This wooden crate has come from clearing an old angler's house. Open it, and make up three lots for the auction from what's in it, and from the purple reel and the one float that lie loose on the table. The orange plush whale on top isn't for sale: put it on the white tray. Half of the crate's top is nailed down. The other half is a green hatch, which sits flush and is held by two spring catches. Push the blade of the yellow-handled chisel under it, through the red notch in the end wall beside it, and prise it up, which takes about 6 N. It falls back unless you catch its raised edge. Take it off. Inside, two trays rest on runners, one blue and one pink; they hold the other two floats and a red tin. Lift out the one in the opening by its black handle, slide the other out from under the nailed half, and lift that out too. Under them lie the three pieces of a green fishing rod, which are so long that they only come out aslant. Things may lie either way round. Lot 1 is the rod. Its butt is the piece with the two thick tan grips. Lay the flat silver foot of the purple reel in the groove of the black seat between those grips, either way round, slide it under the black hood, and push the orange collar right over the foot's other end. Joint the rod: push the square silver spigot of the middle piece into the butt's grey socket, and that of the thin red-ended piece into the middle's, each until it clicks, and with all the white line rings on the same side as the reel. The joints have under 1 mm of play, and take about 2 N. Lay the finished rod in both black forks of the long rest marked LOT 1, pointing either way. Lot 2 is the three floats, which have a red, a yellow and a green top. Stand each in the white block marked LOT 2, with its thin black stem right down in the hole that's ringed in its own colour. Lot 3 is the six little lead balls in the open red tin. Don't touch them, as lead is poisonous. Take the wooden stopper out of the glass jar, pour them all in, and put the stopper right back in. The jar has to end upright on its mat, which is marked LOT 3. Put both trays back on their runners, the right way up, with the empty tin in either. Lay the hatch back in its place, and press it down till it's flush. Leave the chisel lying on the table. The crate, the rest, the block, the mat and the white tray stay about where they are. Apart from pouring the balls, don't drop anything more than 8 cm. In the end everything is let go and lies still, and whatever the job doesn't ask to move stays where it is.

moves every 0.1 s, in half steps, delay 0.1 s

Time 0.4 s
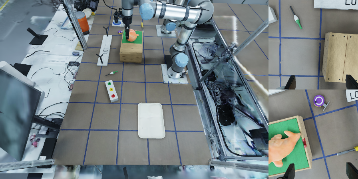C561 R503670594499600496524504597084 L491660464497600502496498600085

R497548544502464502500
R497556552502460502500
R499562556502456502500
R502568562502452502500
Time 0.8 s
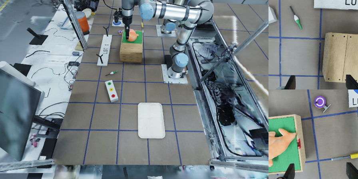C561 R502676599499600496510504599084 L491660464497600502496498600085

R504574566502448500500
R508578570502444500500
R512584572502440500500
R516586574502438500500
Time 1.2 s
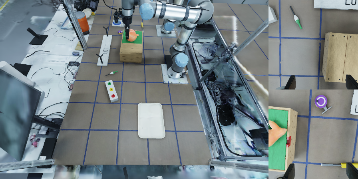C561 R503685606499600497489503599084 L491660464497600502496498600085

R520590575502434502500
R526592577502432500500
R530592577502432500500
R536594575502430500500
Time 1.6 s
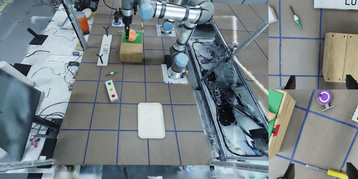C561 R505696615500600497463502593084 L491660464497600502496498600085

R540594573502430500500
R544594571502430500500
R548592569502428500500
R552592567502430500500
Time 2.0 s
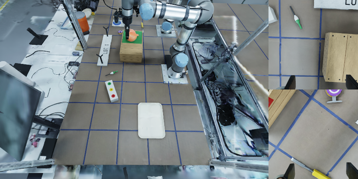C561 R509707624501600498437502578084 L491660464497600502496498600085

R554590563502430498500
R558588558500430498500
R559584554500432498500
R561580550500434498500
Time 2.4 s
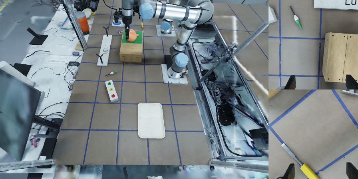C561 R516718631502600499417502556084 L491660464497600502496498600085

R561576544500436498500
R561572540500438498500
R559568536500442498500
R559564532500444498500
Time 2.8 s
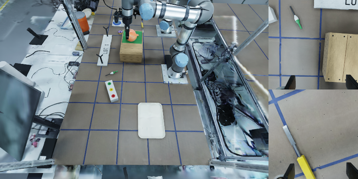C561 R523728637503600499405503532084 L491660464497600502496498600085

R555558527500448498500
R553552523500452498500
R549546519500458498500
R544542517500462498500
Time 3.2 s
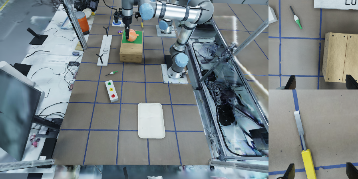C561 R530735640504600500401504510084 L491660464497600502496498600085

R538536513500468498500
R532530511500472498500
R524522509500478498500
R518516506500484500500
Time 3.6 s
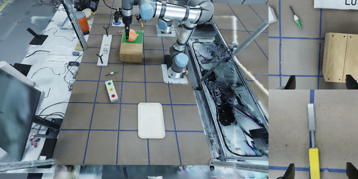C561 R535740642505600500400505495084 L491660464497600502496498600085

R512510504500490500500
R506504502
R504502502
hold
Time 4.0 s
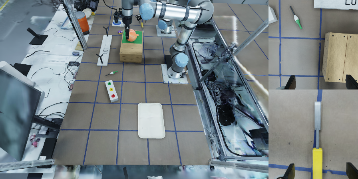C561 R536741642505600500401505490084 L491660464497600502496498600085

hold
hold
hold
L500500502
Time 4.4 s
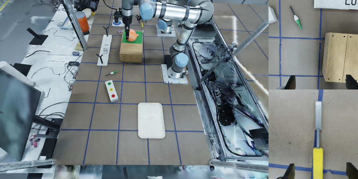C561 R537741643505600500401505490084 L491660464497600502496498600085

L498502506500496500500
L494504514500492500500
L493508526500486500500
L489512536500480500500
L485514548500474498500
L484518558500468498500
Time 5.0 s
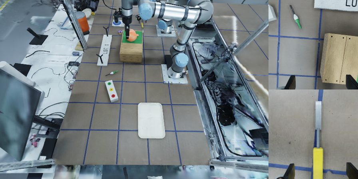C561 R537741643505600500401505490084 L490660466497600502491498600085

L482520571500464498500
L480524581500458498500
L480528591500454498500
L481532601500450498500
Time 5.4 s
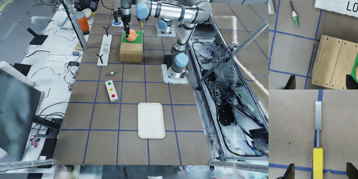C561 R537741643505600500401505490084 L488663474498600502476498597085

L483534610500448498500
L487536618500444498500
L489538624500442498500
L493542630500440498500
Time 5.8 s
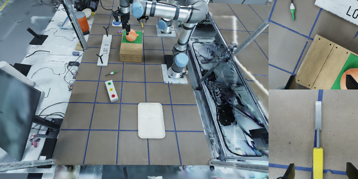C561 R537741643505600500401505490084 L486667487499600501456498590085

L498544636500438498500
L504546640500436498500
L508548644500436500500
L514548646500436500500
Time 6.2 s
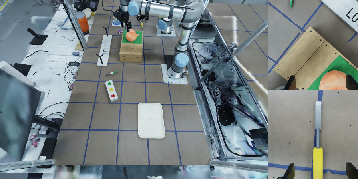C561 R537741643505600500401505490084 L486672503499600501434499575085

L518548646500436500500
L524550645500436500500
L528550643500438498500
L532550639500440498500
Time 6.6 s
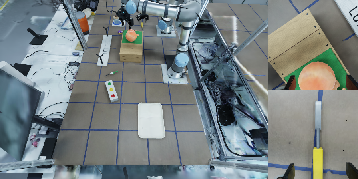C561 R537741643505600500401505490084 L488678520499600501416499555085

L536548635500442500500
L537546629500444500500
L539544621500448500500
L539542613500450500500
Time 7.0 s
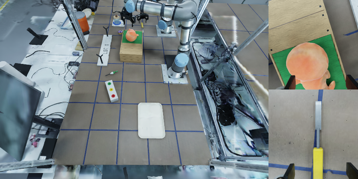C561 R537741643505600500401505490084 L492684537500600501406499533085

L539538603500456500500
L536536591500460500500
L534532579500466500500
L530526567500470500500
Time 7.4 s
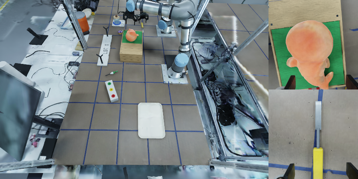C561 R537741643505600500401505490084 L497689549500600501401500514085

L523520553500476500500
L517514540500484500500
L511510526500490500500
L506506514
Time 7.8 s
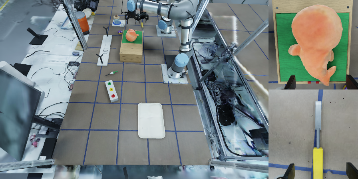C561 R537741643505600500401505490084 L500691556500600500400500504085

L502504508
L500502504
hold
hold
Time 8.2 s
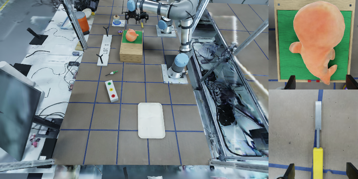C561 R537741643505600500401505490084 L500692557500600500400500502085

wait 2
L502512500
L502524500
L504536500500498500500
L506544498
L506548498
L506550498500496500500
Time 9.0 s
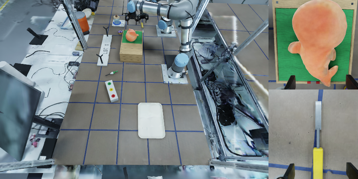C561 R537741643505600500401505490084 L500695558499600501400499501085

L506538498
L506538498
L506540498
L506542498
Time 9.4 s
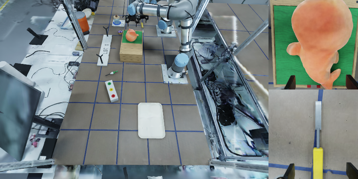C561 R537741643505600500401505490084 L501700557499600501400499500085

L504544498
L504536498
L502534498
L502532498
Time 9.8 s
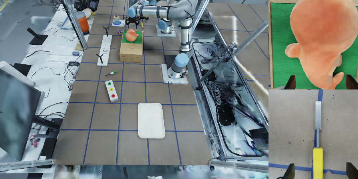C561 R537741643505600500401505490084 L501705557499600501400499500085

L502530498
L502528498
L502526498
L502526498
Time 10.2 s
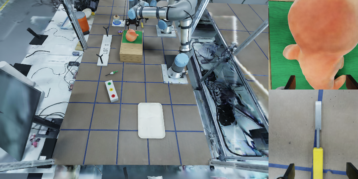C561 R537741643505600500401505490084 L501708557499600501400499500085

L502524498
L502522498
L502520498
L502518500
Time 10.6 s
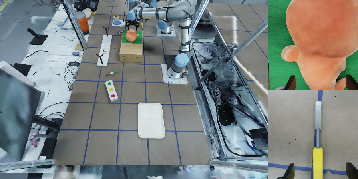C561 R537741643505600500401505490084 L501711557499600501400499500085

L500516500
L500516500
L502514498
L502512498
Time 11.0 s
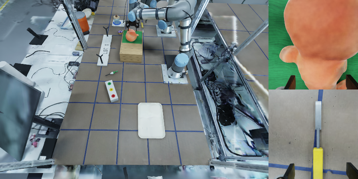C561 R537741643505600500401505490084 L501713557499600501400499500085

L502512498
L502510498
L502510498
L502510498
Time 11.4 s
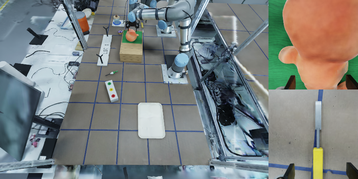C561 R537741643505600500401505490084 L501714557499600501400499500085

L502510498
L502510498
L500510498
L500510498
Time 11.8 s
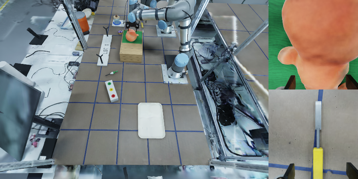C561 R537741643505600500401505490084 L501715557499600501400499500085

L500510498
L502510498
L502508498
L502506498
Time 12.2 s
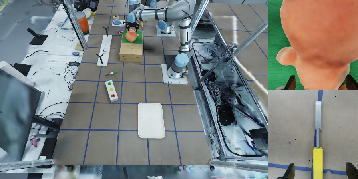C561 R537741643505600500401505490084 L501716557499600501400499500085

L502504498
L502504498
hold
hold
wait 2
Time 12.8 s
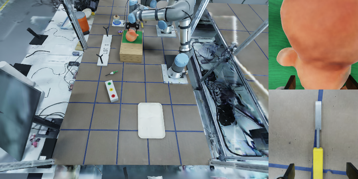C561 R537741643505600500401505490084 L502717557499600501400499500085

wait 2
L498498500500498500460
L498498500500498500460
L498498500500498500460
hold
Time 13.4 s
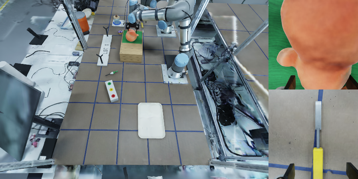C561 R537741643505600500401505490084 L502717557499600501400499499080

L500500500500500500460
L500500500500500500460
L500500500500500500460
L500500500500500500460
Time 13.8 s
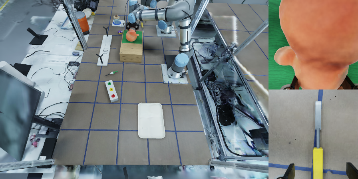C561 R537741643505600500401505490084 L502717557499600500400499499072

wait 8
L500466500
L500430500
L500396500
L500370500
L500394500
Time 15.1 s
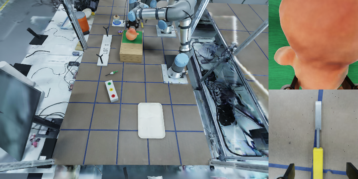C561 R537741643505600500401505490084 L502711557500600500400500499072

L502424500
L502454500
L502474500
L502486500
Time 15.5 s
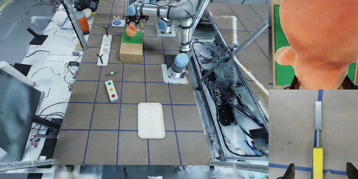C561 R537741643505600500401505490084 L502701557500600500400500499072

L500490500
L500494500
hold
hold
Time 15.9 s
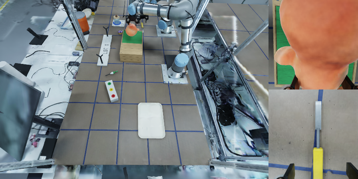C561 R537741643505600500401505490084 L502699557499600500400499499072

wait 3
L494504488500496500490
L473506451500486500490
L445510393500468500490
L417516322500448500490
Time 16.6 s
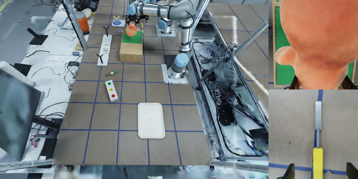C561 R537741643505600500401505490084 L500699555499600501400499497072

L399522251500428500490
L418518288500440500490
L421524240500426500490
L447520305500444500490
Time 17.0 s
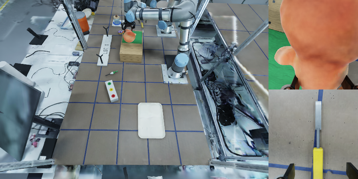C561 R537741643505600500401505490084 L490701531499600500404499473072

L451526251500428500490
L468534201500412500490
L479528250500426498490
L500536210500414498490
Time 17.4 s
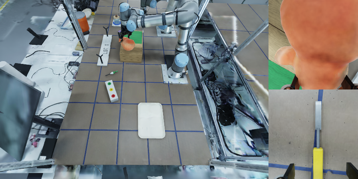C561 R537741643505600500401505490084 L483704502499600500416499446072

L508528288500436500490
L529536253500424500490
L555542232500412500490
L550536283500428500490
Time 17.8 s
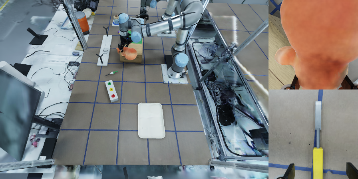C561 R537741643505600500401505490084 L484708471499600500437500422072

L572540274500422500490
L586542286500422500490
L597544295500422500490
L595540321500428500490
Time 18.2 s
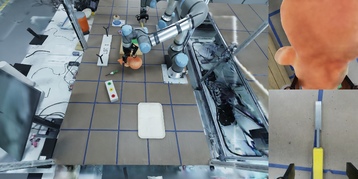C561 R537741643505600500401505490084 L491713443499600500466500406072

L578532366500444500490
L554522415500462500490
L533514451500478500490
L517508476500488500490
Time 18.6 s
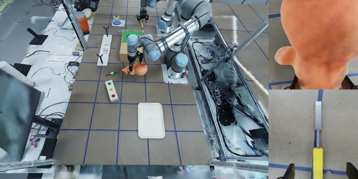C561 R537741643505600500401505490084 L501716426499600500490500400072

L508504488
L504502494
L502502498
hold
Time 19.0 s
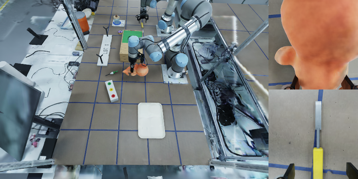C561 R537741643505600500401505490084 L502717423499600500494500400071

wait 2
L498502484500496500490
L490506442500480500490
L485512374500454500490
L485520294500426500490
L498530216500398500490
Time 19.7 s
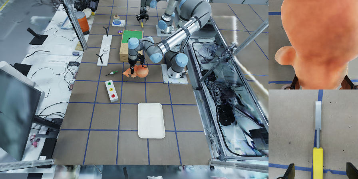C561 R537741643505600500401505490084 L502718417499600500502500400071

L504526258500414500490
L530534209500398500490
L530526283500424500490
L565536230500406500490
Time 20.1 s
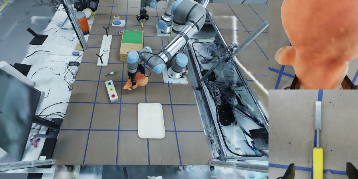C561 R537741643505600500401505490084 L502721386499600499540500408071

L557528294500428500490
L597540239500408500490
L581532302500430500490
L622542259500412500490
